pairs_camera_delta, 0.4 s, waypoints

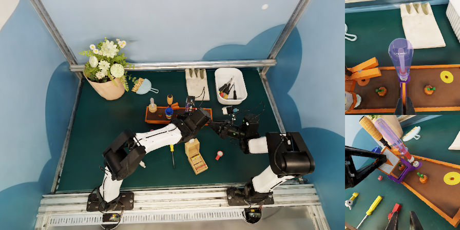R 192 46 934, -84 -28 46, 53 -26 81, 16. L 75 -8 931, 3 -42 91, 100 8 0, 2. Camera 935, 1 -49 -87

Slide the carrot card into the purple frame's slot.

R: position x=+1 y=+0 z=+0 rotation rx=+0.3 ry=+0.1 rz=-0.2 grip=+1 | L: position x=+1 y=-2 z=-5 rotation rx=-0.2 ry=+0.9 rz=+0.0 grip=-2
